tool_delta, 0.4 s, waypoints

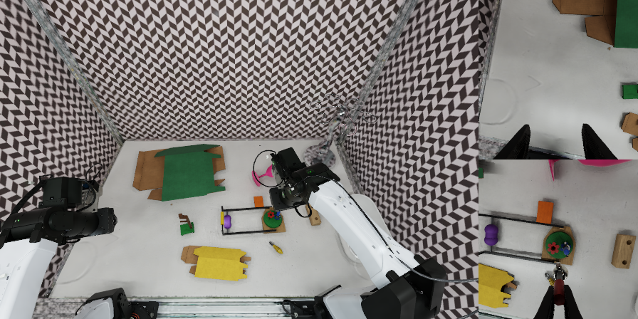R 132 617 328, -8 95 29, 97 2 23, 11. L -404 600 253, -9 92 39, 98 0 21, 51. Camera 797, -1 77 64, 100 1 0

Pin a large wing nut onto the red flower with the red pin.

R500483549500505495489 L500500500500500500499
